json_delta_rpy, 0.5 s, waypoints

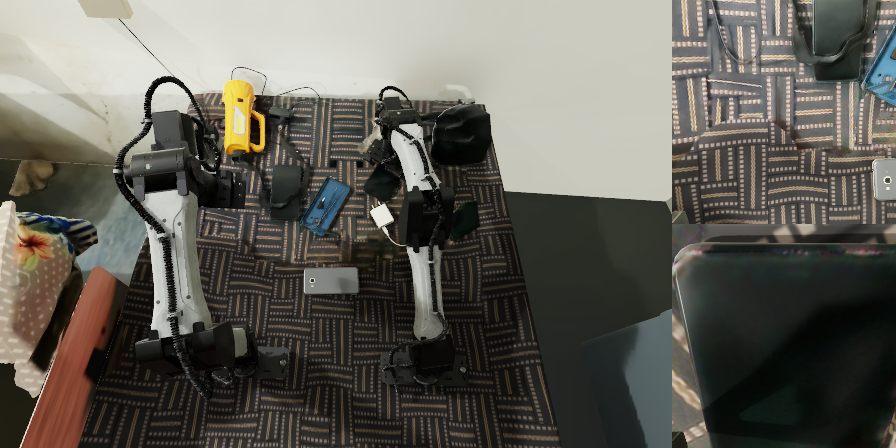R 530 -137 82, 20 -6 -98, -51 -86 -5, 93. L 274 250 312, 46 -2 -89, 0 -100 2, 94. Camera -132 13 932, 49 0 -87, 4 -100 2

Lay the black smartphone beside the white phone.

{"right": {"position": {"x": 0.0, "y": 0.0, "z": -16.0}, "rotation": {"roll": 0.1, "pitch": 1.0, "yaw": 0.0}, "grip": 1.00}, "left": {"position": {"x": -0.1, "y": -0.1, "z": 0.1}}}
